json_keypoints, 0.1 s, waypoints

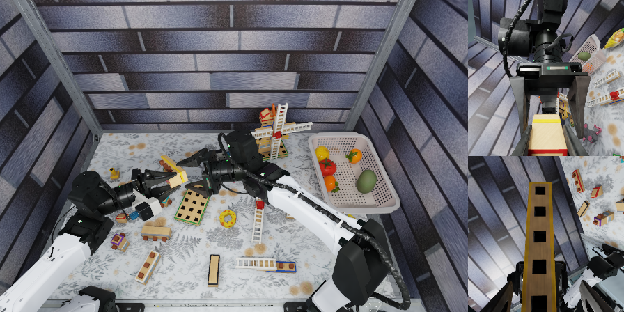R 284 70 308, 11 96 -27, -42 -21 -89, 65. L 253 94 324, 35 -94 3, -42 -19 -89, 31. Camera -120 -59 874, 64 0 -77, 0 -100 0
{"right": {"points": [271.2, -44.6, 340.7, 301.6, 78.9, 345.6, 266.2, 61.3, 270.3]}, "left": {"points": [210.5, 206.0, 320.4, 242.1, 88.9, 302.0, 263.4, 98.6, 346.8]}}

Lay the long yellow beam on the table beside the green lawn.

{"right": {"points": [272.1, -44.3, 345.9, 303.8, 79.0, 351.3, 267.8, 62.0, 275.8]}, "left": {"points": [210.6, 206.0, 320.1, 248.6, 91.9, 315.1, 257.0, 95.6, 332.9]}}
